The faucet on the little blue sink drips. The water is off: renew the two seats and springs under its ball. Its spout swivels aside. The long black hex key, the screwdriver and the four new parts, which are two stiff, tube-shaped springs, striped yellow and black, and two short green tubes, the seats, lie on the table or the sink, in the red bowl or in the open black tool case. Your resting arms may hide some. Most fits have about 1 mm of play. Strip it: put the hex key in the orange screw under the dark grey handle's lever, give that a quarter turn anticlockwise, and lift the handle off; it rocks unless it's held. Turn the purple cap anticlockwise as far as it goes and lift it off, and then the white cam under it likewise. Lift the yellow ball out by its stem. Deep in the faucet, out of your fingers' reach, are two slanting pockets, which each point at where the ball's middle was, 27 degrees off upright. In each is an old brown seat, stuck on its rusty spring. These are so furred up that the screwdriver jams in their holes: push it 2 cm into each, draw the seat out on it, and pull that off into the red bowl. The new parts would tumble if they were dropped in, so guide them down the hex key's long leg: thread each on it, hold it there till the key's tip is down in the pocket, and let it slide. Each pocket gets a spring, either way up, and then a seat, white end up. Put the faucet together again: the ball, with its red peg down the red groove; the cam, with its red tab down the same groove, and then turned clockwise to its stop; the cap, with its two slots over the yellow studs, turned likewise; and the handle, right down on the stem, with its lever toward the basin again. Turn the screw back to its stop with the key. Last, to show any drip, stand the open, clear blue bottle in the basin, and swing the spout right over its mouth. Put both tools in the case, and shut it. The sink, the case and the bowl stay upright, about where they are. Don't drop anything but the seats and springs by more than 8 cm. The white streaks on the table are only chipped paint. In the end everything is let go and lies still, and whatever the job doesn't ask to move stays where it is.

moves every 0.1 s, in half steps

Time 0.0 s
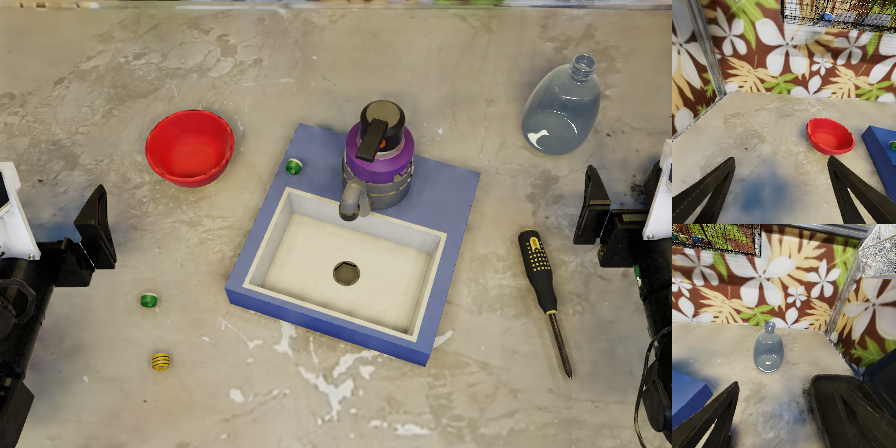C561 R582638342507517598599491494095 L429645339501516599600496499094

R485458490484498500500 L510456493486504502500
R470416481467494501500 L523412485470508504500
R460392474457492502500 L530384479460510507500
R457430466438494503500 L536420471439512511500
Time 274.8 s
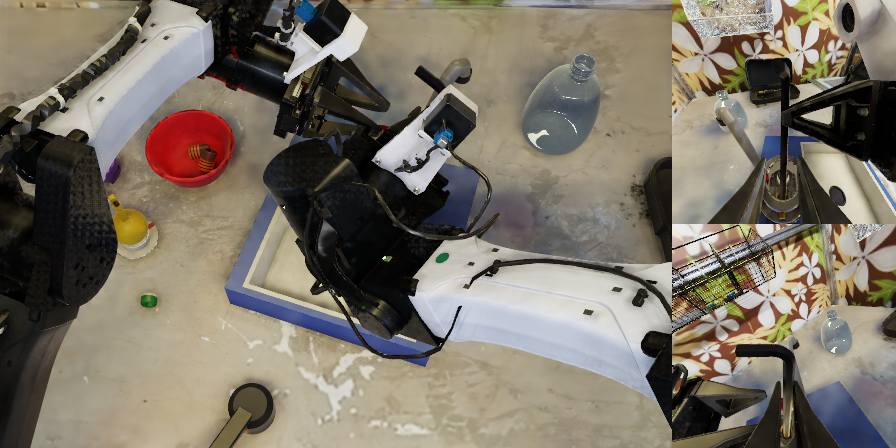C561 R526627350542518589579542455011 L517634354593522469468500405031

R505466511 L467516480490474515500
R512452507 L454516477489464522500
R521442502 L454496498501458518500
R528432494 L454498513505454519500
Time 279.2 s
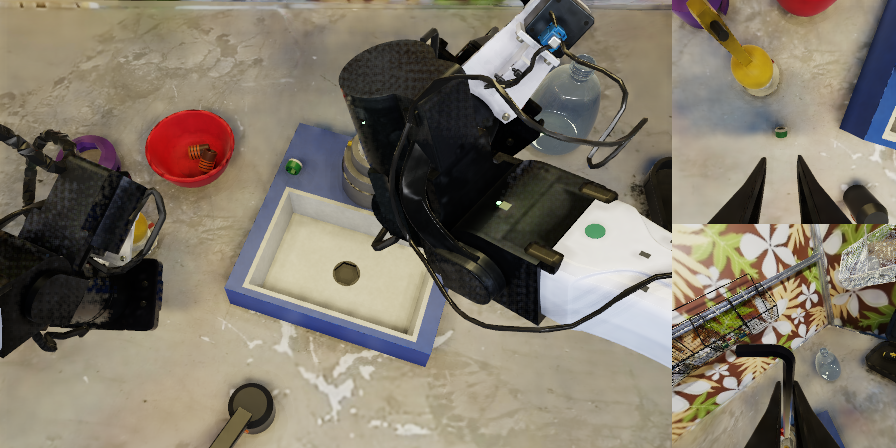C561 R538598347542518589579541455011 L450661315502594534600500494031

L495508505
L499502504
hold
hold
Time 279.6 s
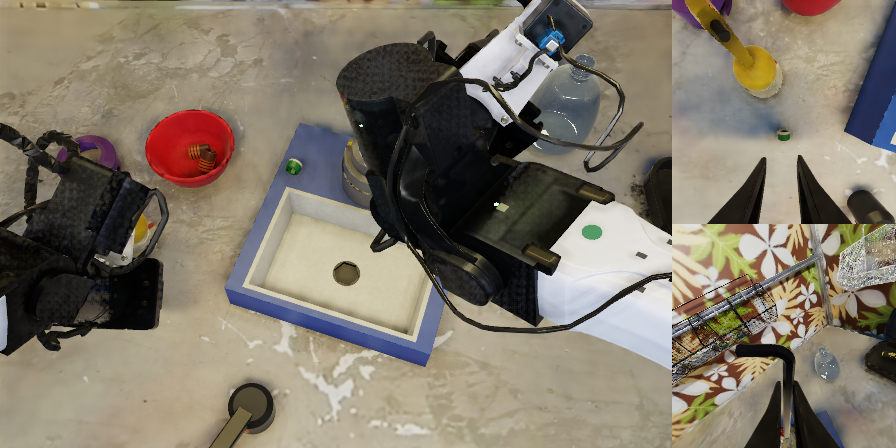C561 R538599347542518589579541454011 L449661315501594534600501495031

hold
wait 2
L502518506
L503532512500498500500
L503534512
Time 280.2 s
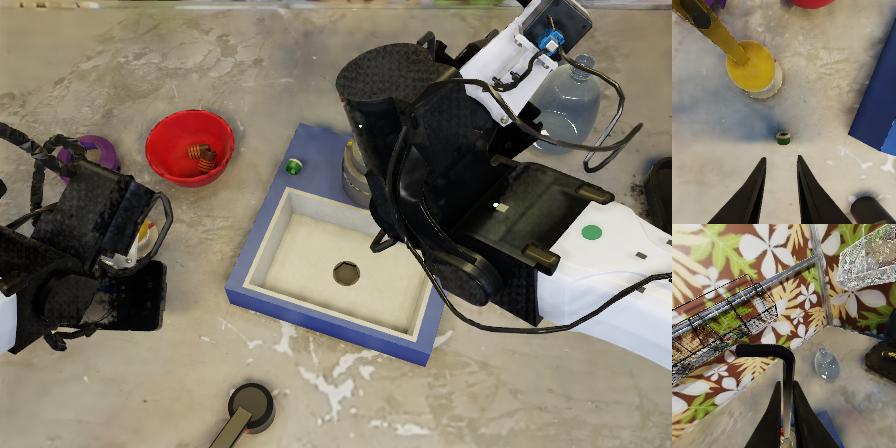C561 R538599347542518589579541454011 L449665316500594533600502495031

L502528516
L503518520505496496500
L503516520506496498500
L502514516
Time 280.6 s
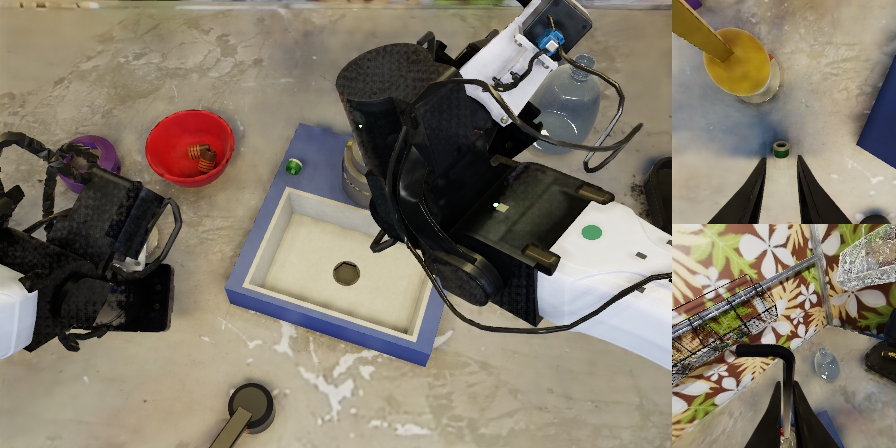C561 R538599347542518589579541454011 L450669317500594533600501496031

L502512514
L499512513
L499514511
L499516511
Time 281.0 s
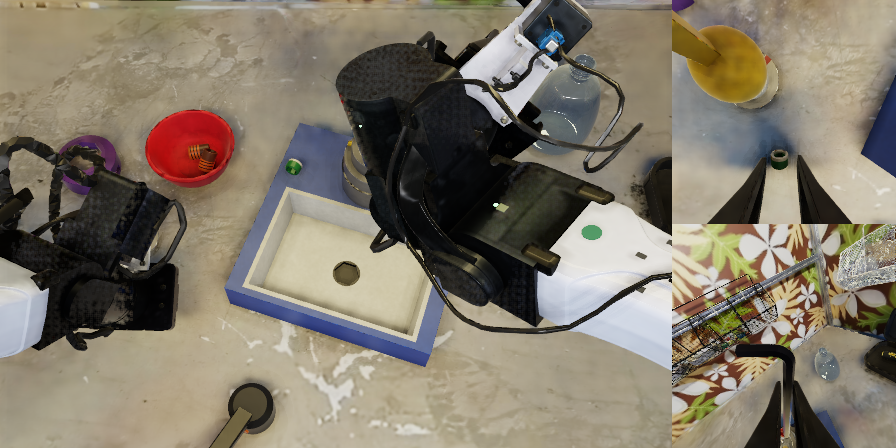C561 R538599347542518589579541454011 L450671318500594534600501496031

L498512509
L498506507
L497500505
L497498505
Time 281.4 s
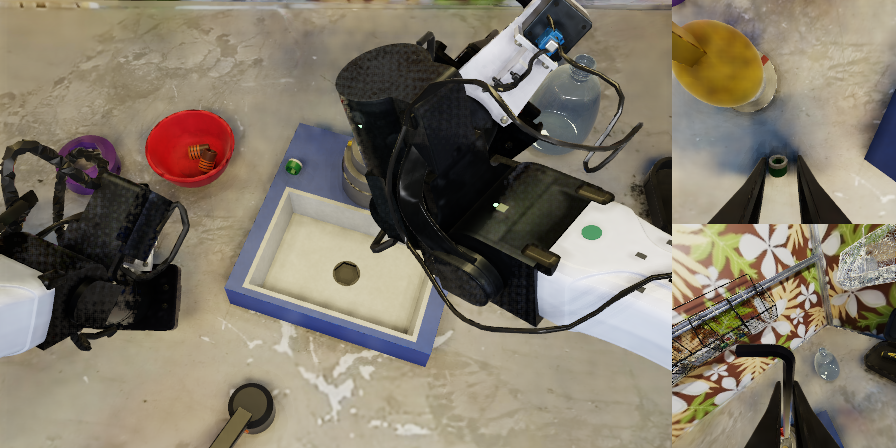C561 R538599346542518589579541454011 L451673319500594534600501496031

L497498503
L497498503
L497498503
L497500503
hold
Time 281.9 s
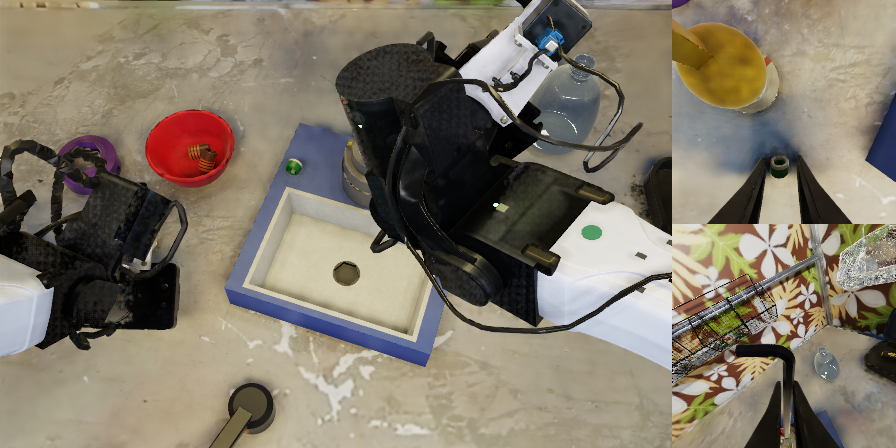C561 R538599346542518589579541454011 L450672319500594535600501497031

hold
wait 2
L500500500500502500495
L500500500500502500495
L500498500500502500495
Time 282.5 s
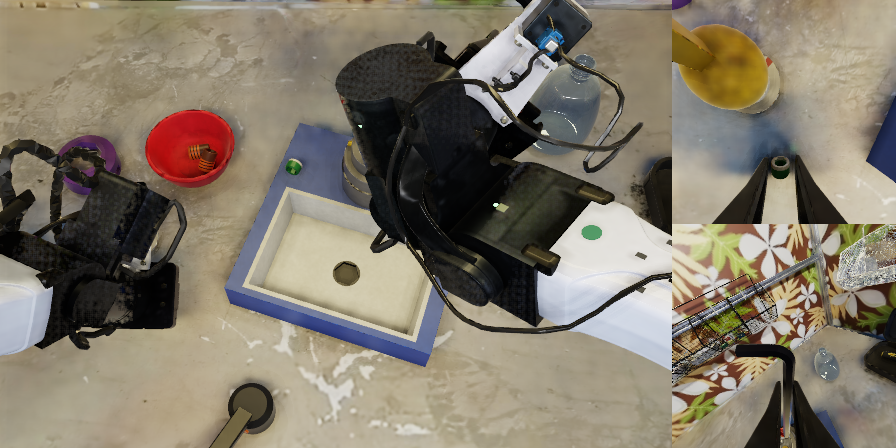C561 R538599346542518589579541454011 L450672319500594535600501497026

L502500499500502500495
L502500499499500498495
L502500499499500498495
L502500499499500498495
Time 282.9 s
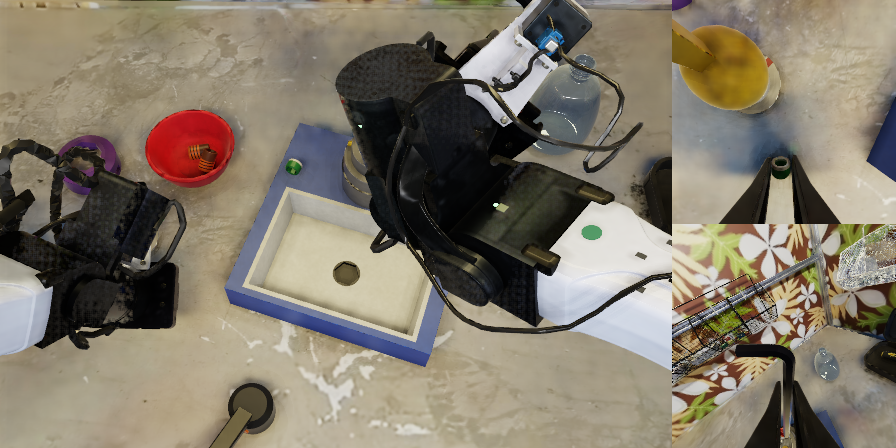C561 R538599346542518589579541454011 L450672319500594535600501497020

L502500499500500500495
L502500499499500498495
L502500499499500498495
L502500499499500498495
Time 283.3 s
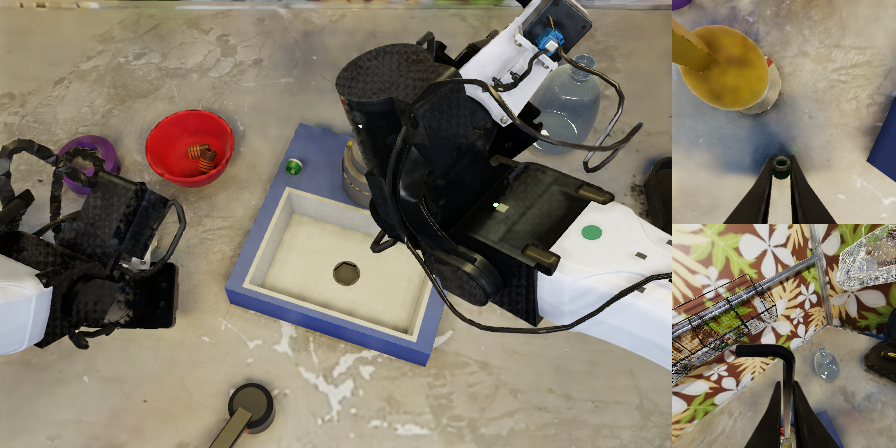C561 R538599346542518589579541454011 L450672319500594535600501497017

L502500499500500500495
L502500499500500500509
hold
hold
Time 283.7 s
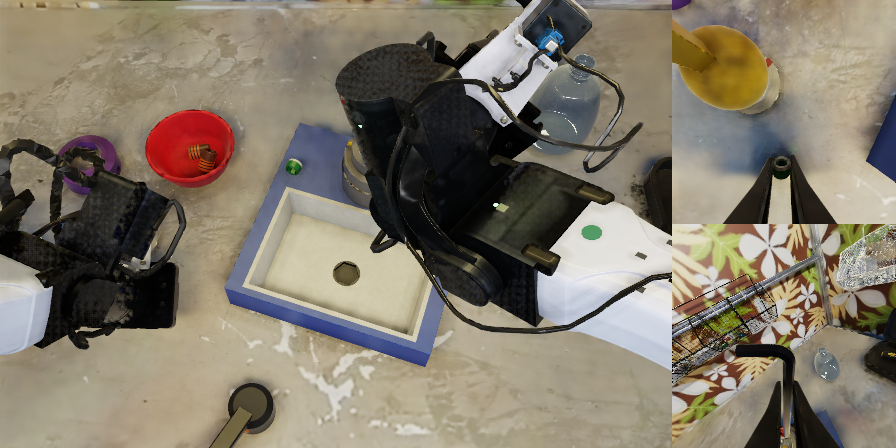C561 R538599346542518589579541454011 L450672319500594535600501497017

hold
R504500501502496499490 L503472489502502499500
R509500502504490499490 L505442480501504498500
R515502502508486498490 L504416470
R515498502505488496490 L506428478
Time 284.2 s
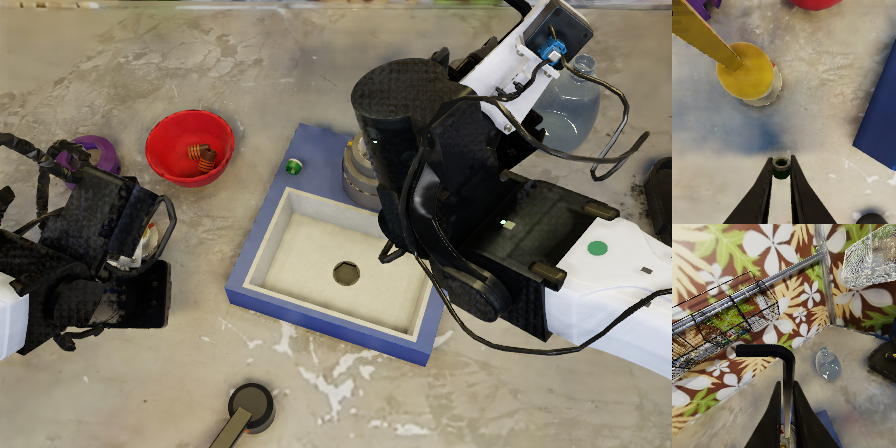C561 R538600346539517591581540458011 L450665318502593537600500496017

R513484503510482497490 L520442484509514493500
R507474502514476498490 L527458486511524489500
R506482500512480497490 L536464494518534483500
R503482503508486500490 L540468503524538481500
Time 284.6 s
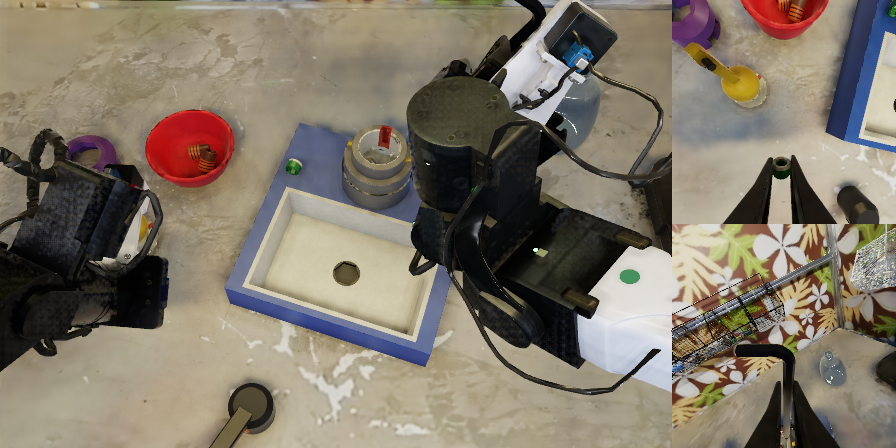C561 R540599346531513594585541466011 L454658317511590542599494486017

R499486504506492500490 L546474510525542478500
R501494504 L552474517529544477500
R505496503 L554468522532544474500
R506498500 L555464526536544473500
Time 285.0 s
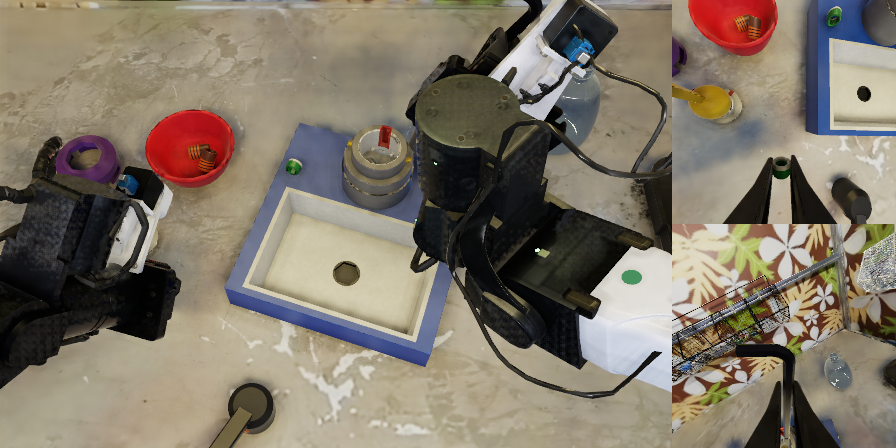C561 R539597346529512595586541469011 L460657318528583547593487467017

R506500500 L556460530538544473500
R506498498 L560458529538546473500
L560454531540546472500
L563454532540546470500
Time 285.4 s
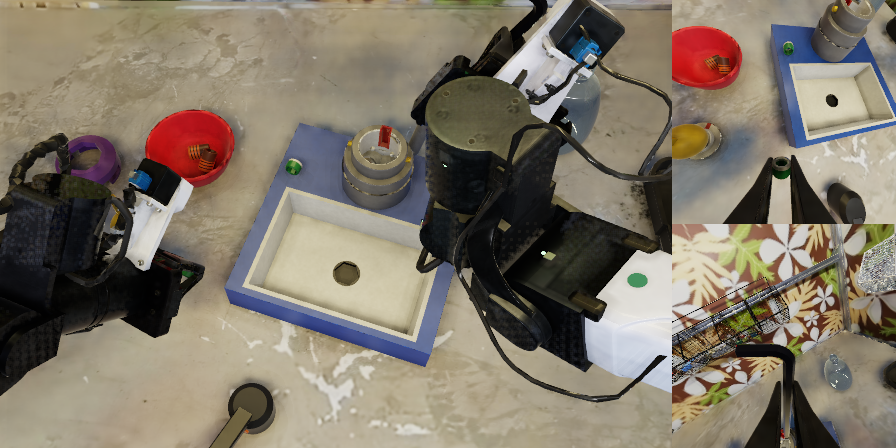C561 R539597346528511595586542470011 L467654322547572551583483447017

L565458532538546471500
L565458532538546471500
L568454535540548472500
L568452537541548470500
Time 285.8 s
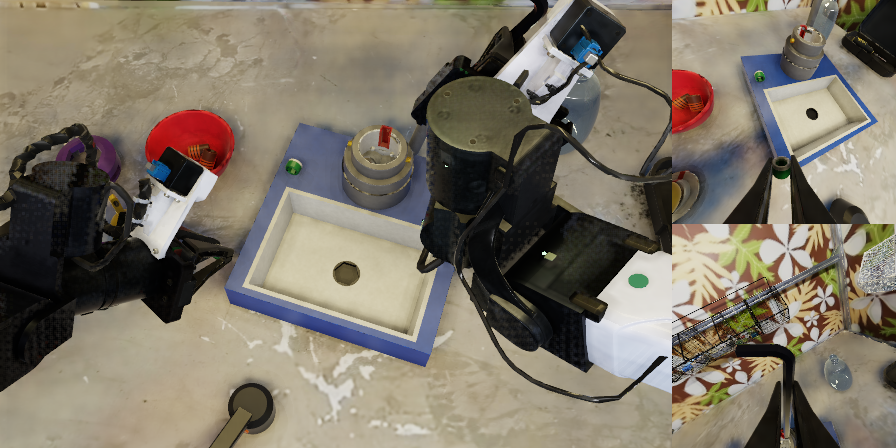C561 R540597346528511595586542470011 L475652326565559547569481430017

L572448542543548469500
L575438548545546469500
L581428554549548468500
L586422557551548465500
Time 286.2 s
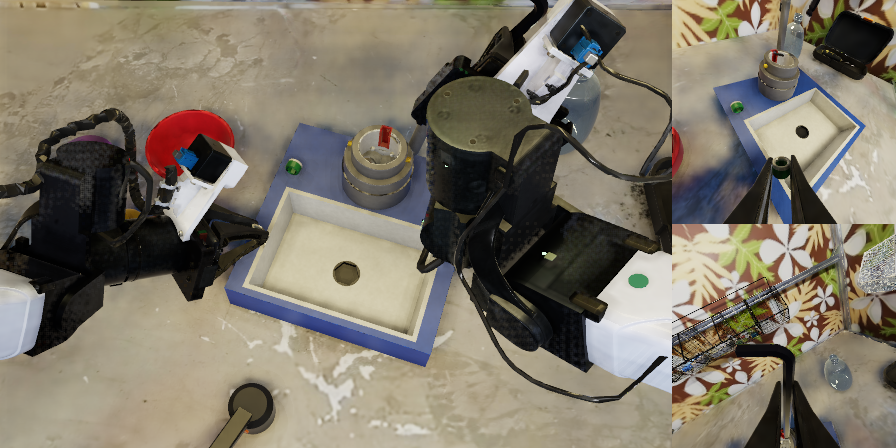C561 R540597346528511595586542470011 L485651333580545539551483416017

L586426555549548466500
L582430550547548466500
L579432546547548468500
L578434543545548469500
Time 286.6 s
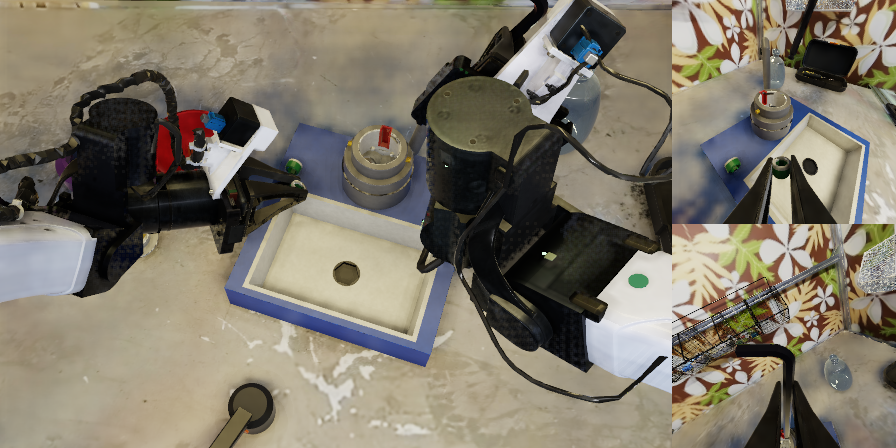C561 R540597346528511595586542470011 L496646343592528529532491406017

R498500501 L574438534544546471500
R496498501 L567446523538542473500
R496496499 L556452514533538476500
R496496499 L538462504524528483500
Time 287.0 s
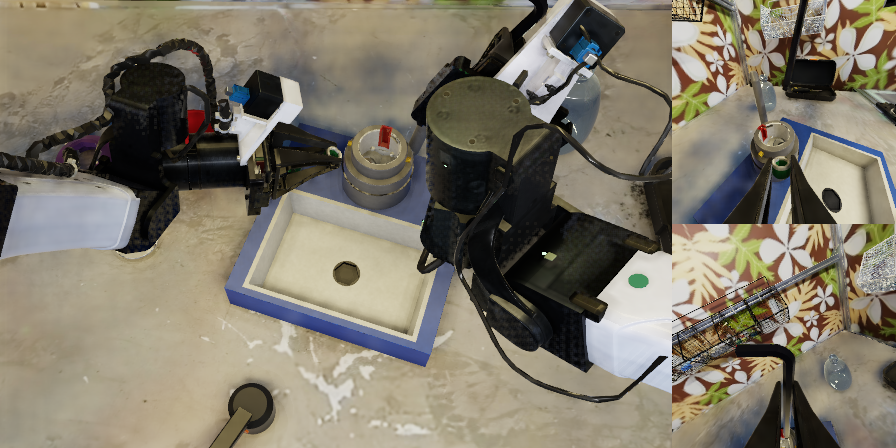C561 R540597346528511595586541470011 L505642350598514516516503401017

R494492500 L532466502521524486500
R494490500 L529470500518520489500
R494490500 L530474504516520489500
R494488502 L530482502512518490500
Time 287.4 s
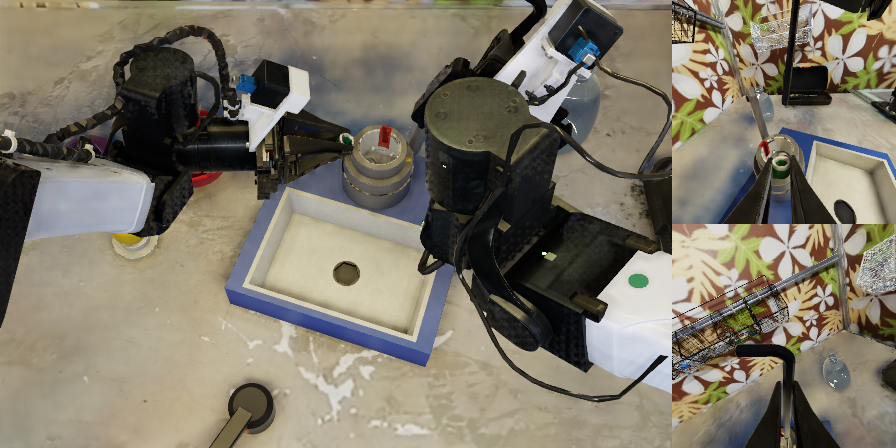C561 R540598346528512595586540469011 L509639352599508509508510401017

R494486502 L527484501510516491500
R494484502 L525486501510516491500
R494484500503500503490 L523484502510514491500
R494486500 L521484500508514492500
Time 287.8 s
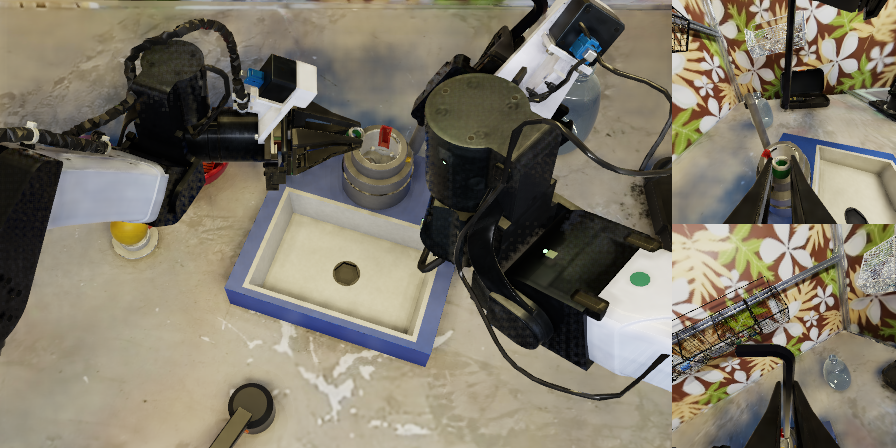C561 R540597346528512595586541469011 L511638353600505505504513401017

R494490500 L518486497507510494500
R494490500 L515486494505508496500
R494490500 L512488492503506497500
R494492500 L510490493503506497500
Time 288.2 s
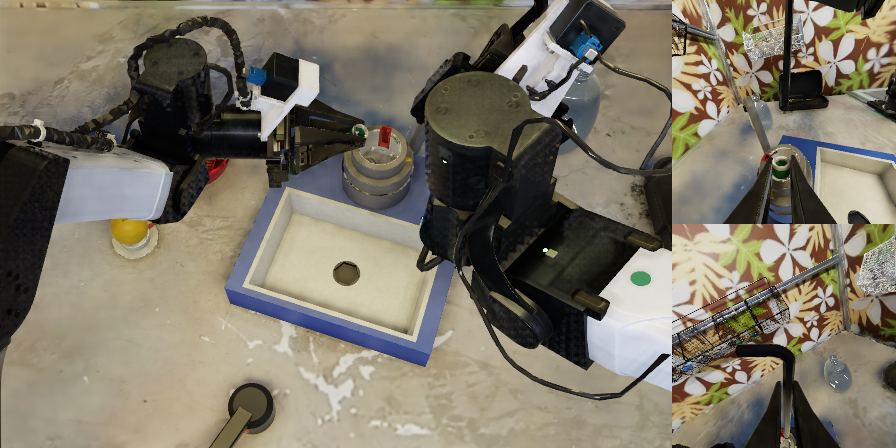C561 R539596346528511595586541470011 L512638354600504503502514401017

R496496499 L511490495503506497500
L511490495503506497500
L509492495
L505498496
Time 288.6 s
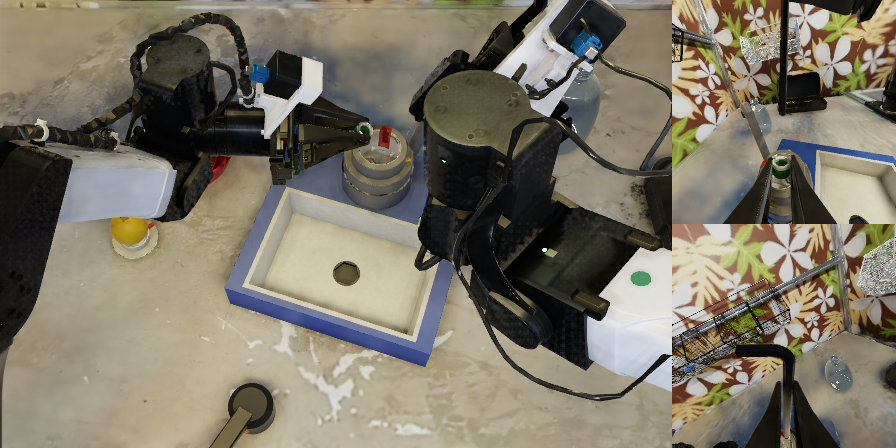C561 R539595346528511595586542470011 L513636353600503501500516401017

hold
hold
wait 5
R498502501 L513500501
R494506502 L525502501
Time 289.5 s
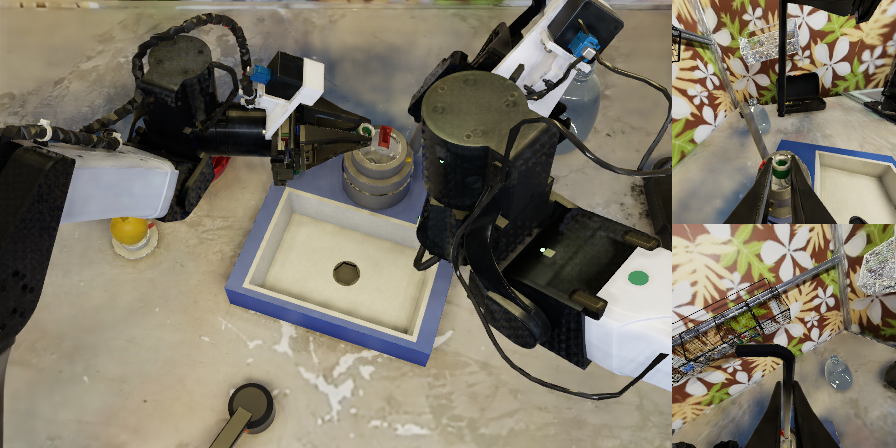C561 R539596346528511595586541470011 L514636353600502500499516401017

R494506502 L523502502
R496508501 L525506501
R498506499 L522508504
R498506499501498502490 L521506507
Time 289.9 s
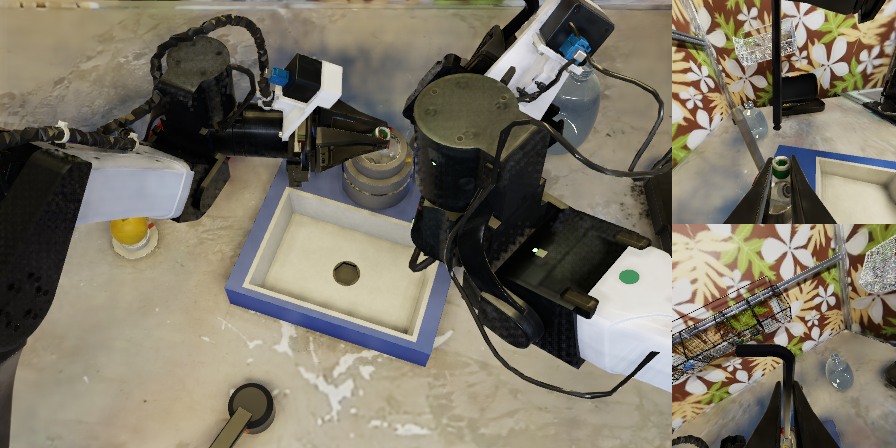C561 R538597346528511595586541470011 L518636352600502498497516401017

R498506499 L516506506
R498510501 L514506506497496503500
R498510499 L515506508497494503500
R496512499 L517508508497496503500
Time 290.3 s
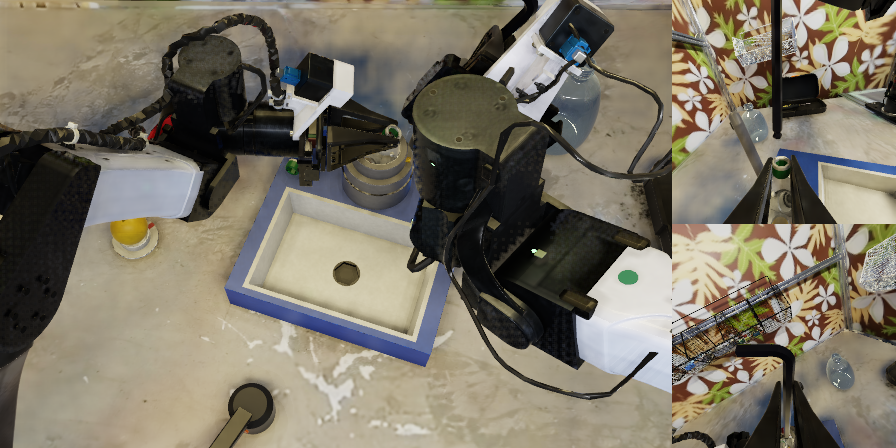C561 R537597346528511595586542470011 L521636352600502498498517401017

R496514499 L518512505497496503500
R496514499 L514514506495496504500
R498514501 L508512506495496504500
R500512500 L504510505497496503500
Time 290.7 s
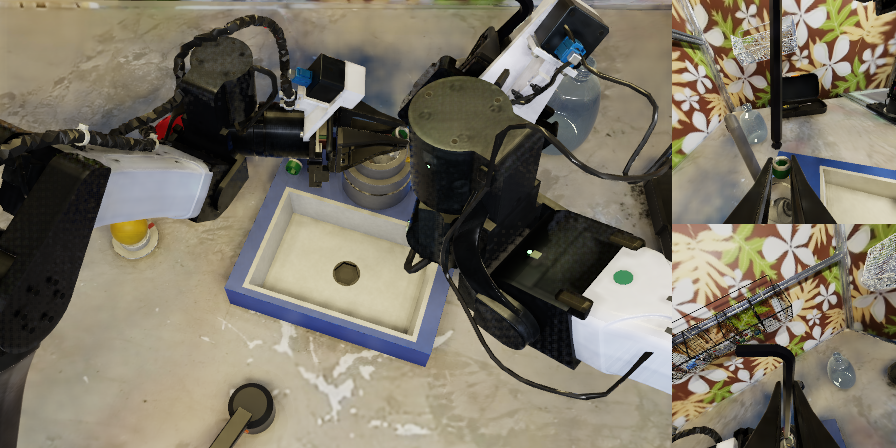C561 R537597346527511596586542470011 L523636352600502498497516401017

R500512500 L502508506
R502510499 L502508506
R502512499 L501508504
R501512498 L501508504
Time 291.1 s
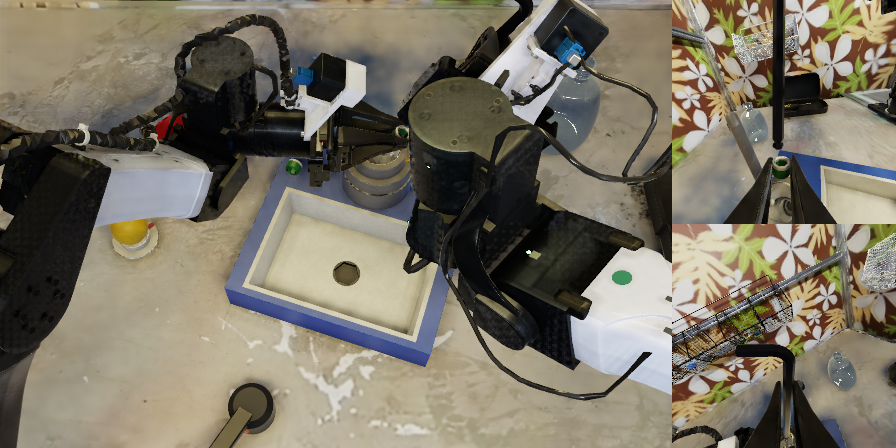C561 R537598346527511596586542471011 L523637352600503499498515401017

R502510499 L501506502
R500506500
hold
hold
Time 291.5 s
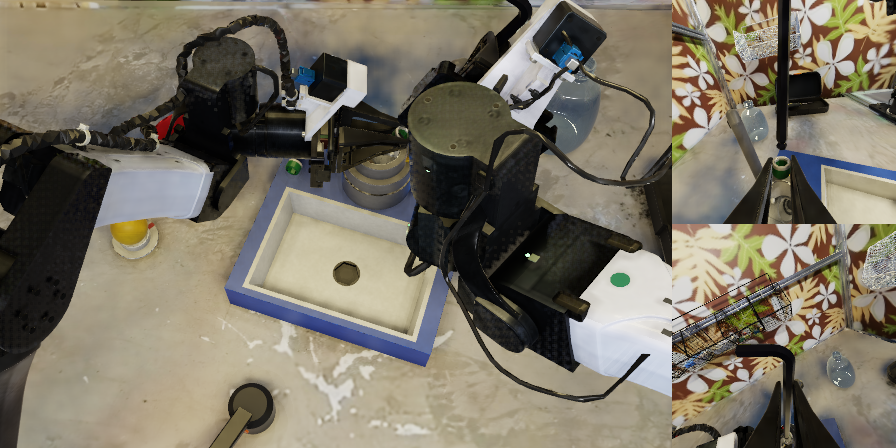C561 R537598346527511596586542470011 L523637353600503500499515401017

hold
R498506501
R496512501
R494516502
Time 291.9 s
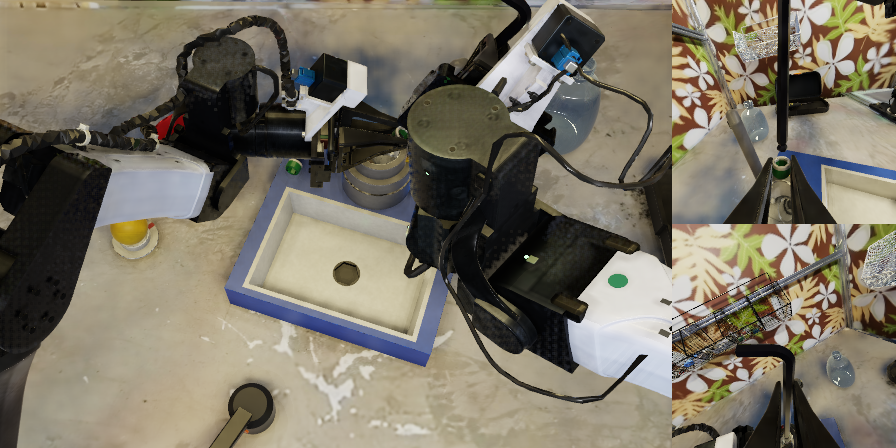C561 R537599346527511595586541470011 L523637353600503500499515401017

R492516502
R490514503
R490512503
R492508500
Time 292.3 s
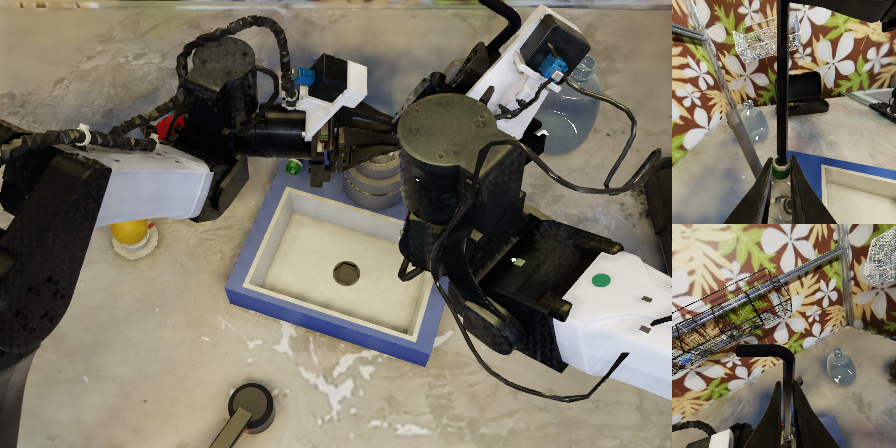C561 R536602347527512596586541470011 L523637353600504500499515401017

R496504499
hold
hold
hold
hold
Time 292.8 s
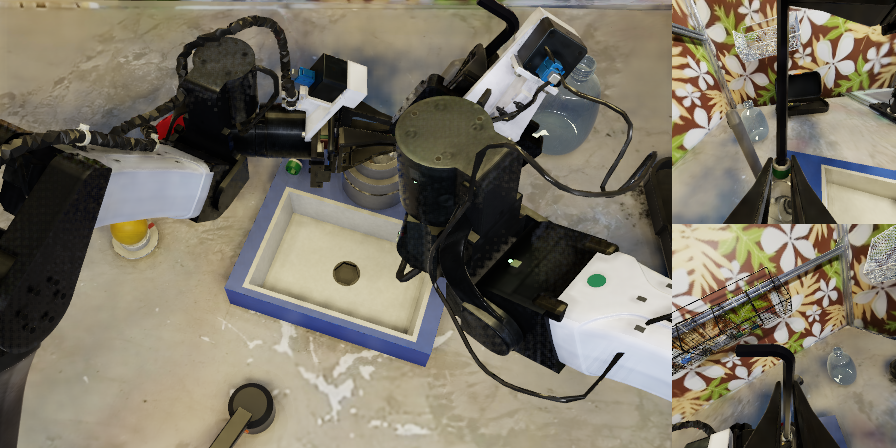C561 R536603347527512595586541470011 L523637353600504500499515401018

R496504499
R494510500
R492512500
R490516503
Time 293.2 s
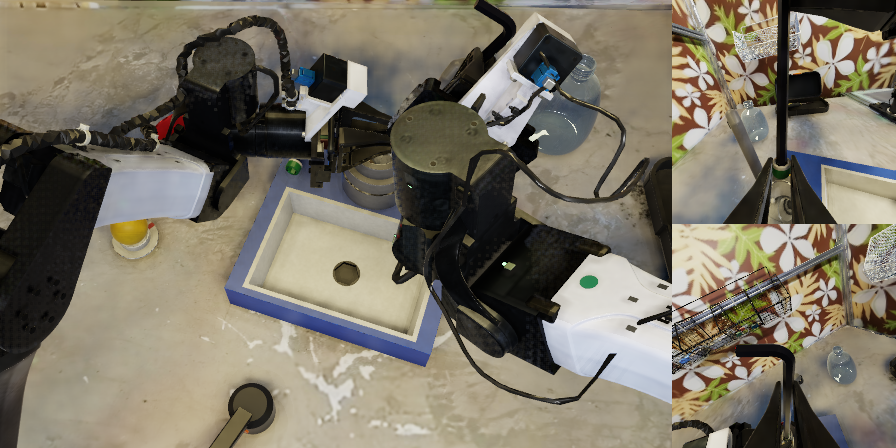C561 R535604347528511595586541470011 L523637353600504499499515401018

R490516503
R490516503
R490514503
R490514503
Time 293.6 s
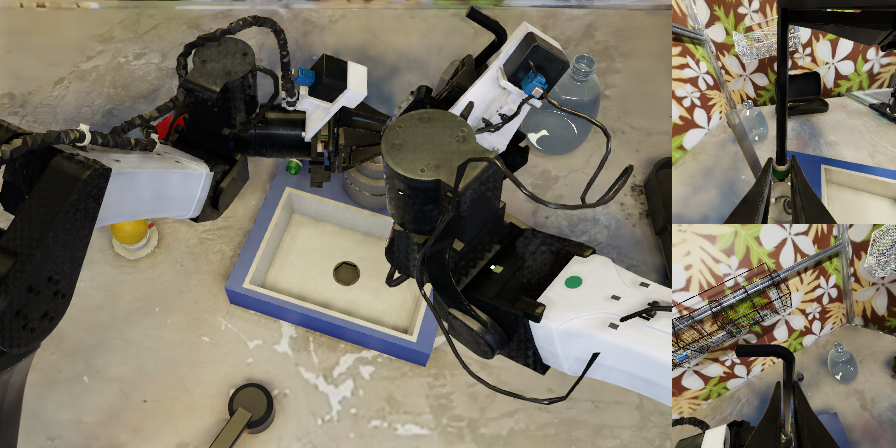C561 R534606347528511595586541470011 L523637353600503499499515401018

R492514502
R492516502
R490516503
R490514503
